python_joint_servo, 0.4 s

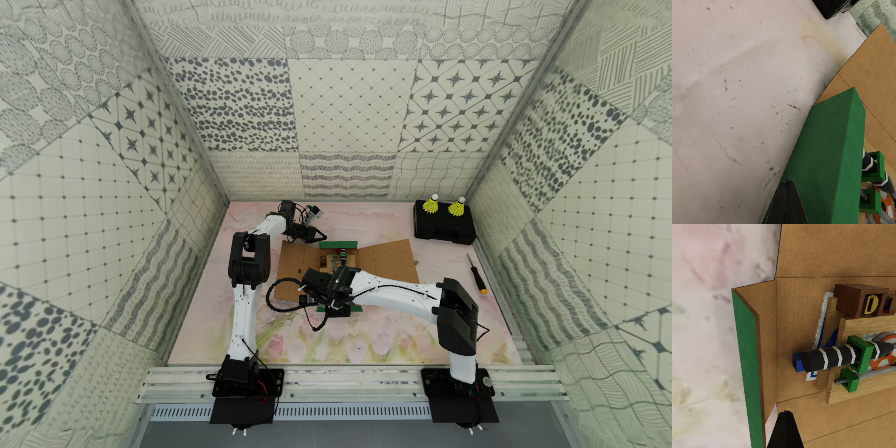R joints 66 112 93 -63 17 -27, 210 43 98, 30 -1 -95, 95 4 30, 0. L joints -7 139 109 -39 59 26, 495 99 54, 6 -88 -48, -72 -37 59, 0. Camera -94 53 859, 63 0 -77, 0 -100 0
right.servo_j([1.154, 1.959, 1.623, -1.093, 0.302, -0.477])
right.gripper.move(0.000)
left.servo_j([-0.125, 2.433, 1.897, -0.680, 1.038, 0.452])
left.gripper.move(0.000)

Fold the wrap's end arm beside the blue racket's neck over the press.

right.servo_j([1.253, 1.918, 1.429, -0.969, 0.346, -0.333])
